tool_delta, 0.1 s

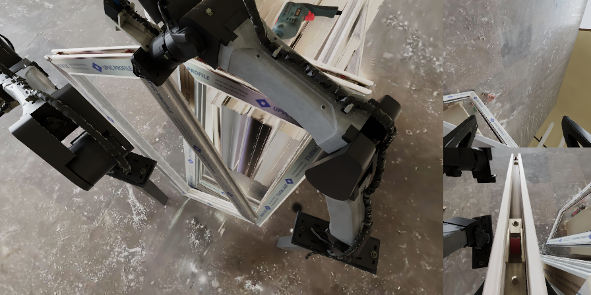R -158 412 341, -65 71 27, 47 9 88, 34. L -510 557 411, -56 67 49, -56 -74 37, 91. Camera 1285, 0 93 37, 100 0 0

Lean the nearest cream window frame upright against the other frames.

R453507450502482501493 L503530496490503503499
